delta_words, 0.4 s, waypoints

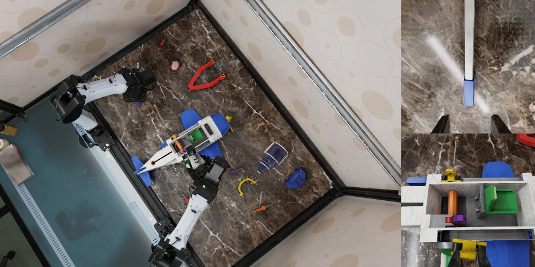R -28 1183 84, -35 72 59, 86 0 51, 15. L -297 1289 362, -13 99 -2, 99 13 1, 38. Camera 1346, 0 99 15, 100 0 0

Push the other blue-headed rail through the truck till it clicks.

R left 2 up 6 away 2 tipaway 1 ccw 1 tipleft 1 close 15 L left 4 down 16 near 2 ccw 1 close 1
